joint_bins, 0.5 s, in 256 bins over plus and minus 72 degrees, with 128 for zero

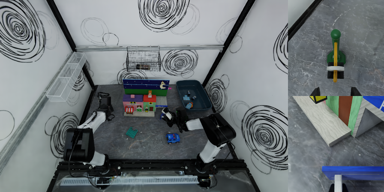R joints 18 101 33 27 -28 -21, 342 -109 40, 49 65 -59, 80 -60 0, 7. L joints -2 85 50 -14 -23 -23, 385 355 124, 62 36 -70, 49 -87 -1, 36. Camera -128 55 890, 64 0 -77, -1 -100 0

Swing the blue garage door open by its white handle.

118 132 144 92 115 95 10 128 128 128 128 128 128 105
